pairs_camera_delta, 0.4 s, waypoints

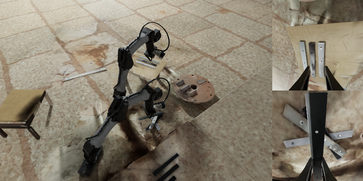R 96 183 1291, 6 73 68, 26 64 -72, 21. L 122 -251 1406, 16 57 80, -51 74 -43, 34. Camera 1112, 0 -69 -72

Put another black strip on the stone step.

R: position x=+4 y=-17 z=-69 rotation rx=+3.8 ry=-2.7 rz=+2.4 grip=-21 | L: position x=+1 y=+0 z=+1 rotation rx=-0.2 ry=-0.3 rz=+0.2 grip=-1
